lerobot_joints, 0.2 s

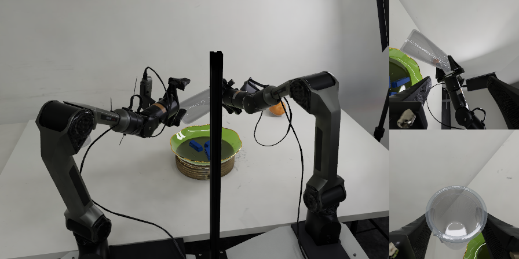R joints 19 100 -60 1 -22 63, 491 -121 213, 91 33 -25, -5 -50 -86, 71. L joints -38 82 -44 1 -33 -82, 350 21 281, 78 -62 -3, -8 -15 99, 99. Camera -665 126 747, 86 -12 -50, -15 -99 -2
{"right_j1.pos": 19.3, "right_j2.pos": 100.4, "right_j3.pos": -59.6, "right_j4.pos": 0.6, "right_j5.pos": -22.0, "right_j6.pos": 62.9, "right_grip.pos": 71, "left_j1.pos": -38.3, "left_j2.pos": 82.3, "left_j3.pos": -43.6, "left_j4.pos": 0.8, "left_j5.pos": -33.3, "left_j6.pos": -82.0, "left_grip.pos": 100}

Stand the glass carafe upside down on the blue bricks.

{"right_j1.pos": 19.5, "right_j2.pos": 94.2, "right_j3.pos": -51.1, "right_j4.pos": -0.9, "right_j5.pos": -35.9, "right_j6.pos": 76.9, "right_grip.pos": 56, "left_j1.pos": -38.3, "left_j2.pos": 82.3, "left_j3.pos": -43.6, "left_j4.pos": 0.8, "left_j5.pos": -33.3, "left_j6.pos": -82.0, "left_grip.pos": 100}
